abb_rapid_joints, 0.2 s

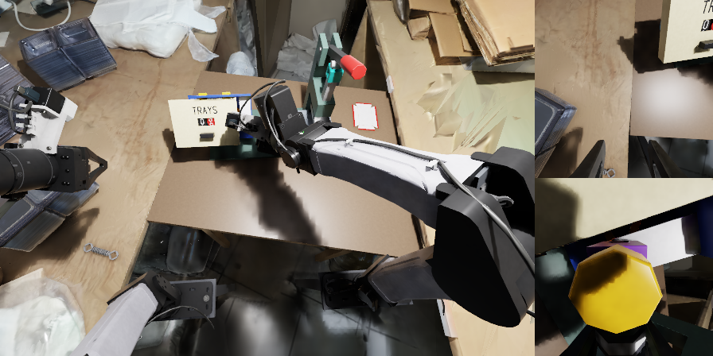R joints 34 95 59 -8 16 -51, 395 -20 116, 73 15 -67, 68 -29 67, 40. L joints 32 65 71 -70 21 36, 241 318 228, 53 -7 -85, -14 -99 0, 40. Camera 32 10 599, 41 -4 -91, -6 -100 1
T_ROB_R: MoveAbsJ [33.7,94.7,58.9,-7.6,16.3,-50.6], vmax, fine, tool0;
T_ROB_R: g_MoveTo 40.0;
T_ROB_L: MoveAbsJ [32.0,65.0,71.3,-69.6,20.7,35.6], vmax, fine, tool0;
T_ROB_L: g_MoveTo 39.8;

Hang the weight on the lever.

T_ROB_R: MoveAbsJ [33.8,95.1,59.2,-7.7,17.1,-50.4], vmax, fine, tool0;
T_ROB_R: g_MoveTo 53.6;
T_ROB_L: g_MoveTo 40.2;
